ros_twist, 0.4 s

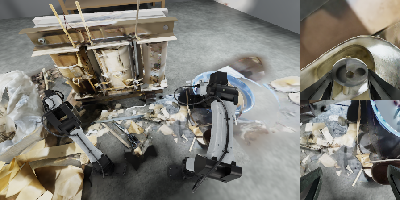R 278 -267 309, 49 2 -87, 3 -100 0, 98. L 363 626 58, 24 24 -94, 78 -62 4, 50. Camera -126 -25 829, 63 3 -78, 4 -100 -1

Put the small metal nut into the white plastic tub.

right_twist: {linear: {x: 0.000, y: 0.000, z: 0.000}, angular: {x: 0.00, y: 0.00, z: 0.00}}
right_gripper: {position: 0.098}
left_twist: {linear: {x: 0.001, y: -0.001, z: -0.006}, angular: {x: -0.02, y: 0.01, z: -0.01}}
left_gripper: {position: 0.062}
